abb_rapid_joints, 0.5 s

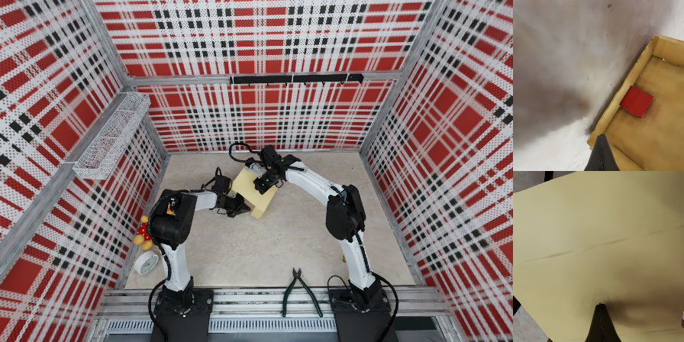R joints 36 126 114 -51 -15 -9, 406 44 138, 20 47 -86, 76 -63 -17, 0. L joints -17 112 60 -12 38 -43, 360 90 35, 15 -69 -70, 24 -66 71, 0. Camera -123 35 884, 64 1 -77, 0 -100 -2
T_ROB_R: MoveAbsJ [36.0,126.5,113.6,-50.6,-15.4,-8.8], vmax, fine, tool0;
T_ROB_R: g_MoveTo 0.0;
T_ROB_L: MoveAbsJ [-17.0,112.0,60.1,-12.1,38.4,-43.4], vmax, fine, tool0;
T_ROB_L: g_MoveTo 0.0;

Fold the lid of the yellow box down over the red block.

T_ROB_R: MoveAbsJ [34.5,113.8,97.9,-44.7,-17.9,-10.3], vmax, fine, tool0;
T_ROB_L: MoveAbsJ [-24.1,105.8,57.4,-11.4,21.3,-42.1], vmax, fine, tool0;
